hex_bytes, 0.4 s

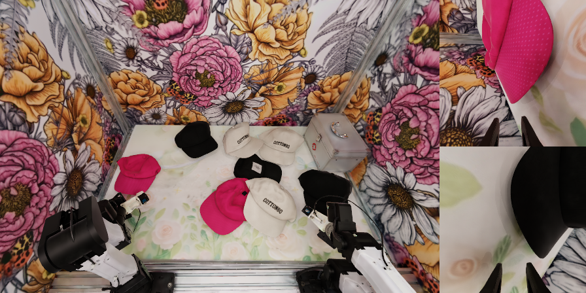R 426 759 241, 36 82 44, 58 -56 59, 27. L -409 750 354, -32 44 84, 25 89 -37, 26. Camera 795, 0 76 64, 100 0 0

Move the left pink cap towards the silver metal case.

800800800800800800B3A7EE7A19028267F37EB4AB
